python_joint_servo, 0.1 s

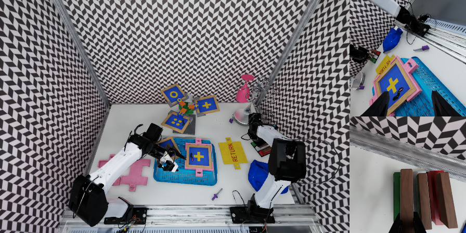R joints -9 106 69 -35 31 57, 375 -450 64, 18 -56 -81, -94 -33 2, 14. L joints -29 80 63 -52 57 105, 181 44 205, -24 -83 -51, -65 53 -55, 60. Camera -107 58 905, 63 1 -78, -1 -100 -1
right.servo_j([-0.153, 1.843, 1.208, -0.614, 0.538, 0.988])
right.gripper.move(0.014)
left.servo_j([-0.502, 1.391, 1.098, -0.911, 0.991, 1.838])
left.gripper.move(0.060)

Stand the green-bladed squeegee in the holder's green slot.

right.servo_j([-0.139, 1.837, 1.195, -0.566, 0.556, 0.967])
right.gripper.move(0.000)
